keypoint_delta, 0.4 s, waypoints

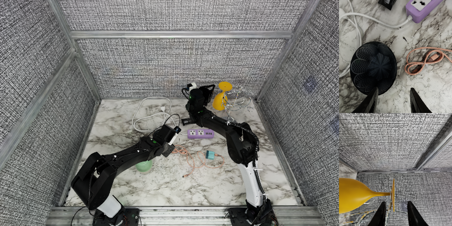R 232 626 691, 69 -3 73, -1 -100 -3, 31. L -20 793 443, 17 82 54, 73 27 -63, 45. Camera 893, 0 77 64, 100 0 0

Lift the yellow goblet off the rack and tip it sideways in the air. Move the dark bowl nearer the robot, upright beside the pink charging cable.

R543500541512495488512504488 L513553533498498503505501498
